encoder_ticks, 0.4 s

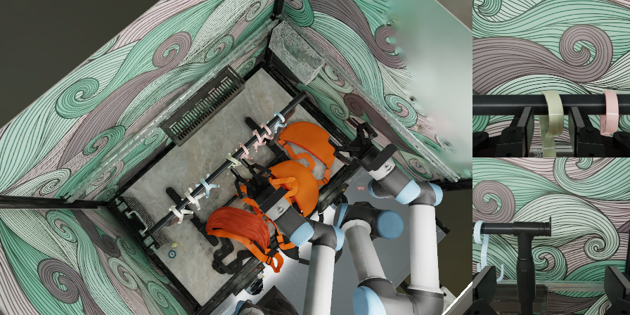R joints -233 -129 140 -191 -36 0, 425 -310 677, 100 1 0, 1 -100 0, 85. L joints -240 -83 109 -206 -30 0, 561 11 676, 100 -2 0, -2 -100 0, 28. Camera 470 107 1645, 12 -11 -99, -69 -72 0
-600,580,3636,-120,1635,2047,85,-687,1099,3285,-292,1702,2052,28

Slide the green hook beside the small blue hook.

-600,580,3636,-120,1635,2047,85,-684,1090,3295,-293,1699,2052,0
